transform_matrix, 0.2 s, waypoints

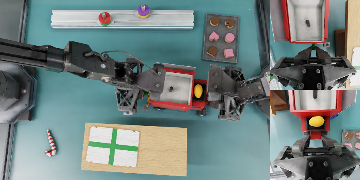R -16 -212 49, 5 41 -91, 99 -13 0, 40. L -4 -2 62, -6 -40 -91, -99 13 0, 12. Camera -167 -9 796, 23 4 -97, 1 -100 -4
right matrix: 0.116 0.992 0.051 -0.016 0.903 -0.127 0.411 -0.212 0.414 -0.001 -0.910 0.049; gripper: 0.040
left matrix: -0.120 -0.991 -0.055 -0.004 -0.905 0.132 -0.404 -0.002 0.408 0.001 -0.913 0.062; gripper: 0.012

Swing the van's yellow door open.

right gripper: 0.024
left gripper: 0.000
